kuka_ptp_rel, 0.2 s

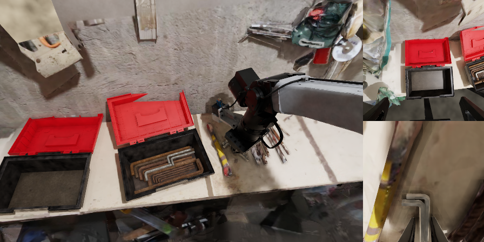R joints 19 114 76 -49 -3 -19, 351 -179 14, 5 7 -100, 61 -79 -3, 22. L joints 12 77 97 -83 7 11, 277 347 300, 47 -2 -88, -2 -100 2, 95. Camera 60 -13 555, 58 -1 -81, -2 -100 1

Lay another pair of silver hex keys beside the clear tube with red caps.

R: PTP_REL {A1 -0.02, A2 -0.13, A3 0.11, A4 -0.08, A5 -0.14, A6 -0.10}
R: GRIP(22.7)
